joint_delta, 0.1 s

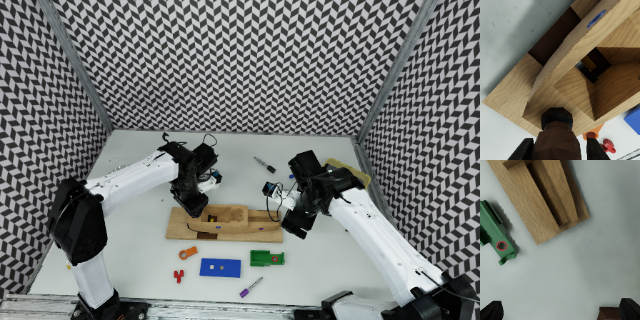R joints 23 73 69 -69 0 -41, 238 -201 176, 24 10 -97, 88 -44 17, 91. L joints -36 106 89 -74 0 7, 277 105 114, -2 1 -100, -68 -73 1, 42. Camera -110 -51 817, 65 2 -76, 4 -100 1

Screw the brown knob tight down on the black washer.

R500500500500500500501 L502502503509499103499
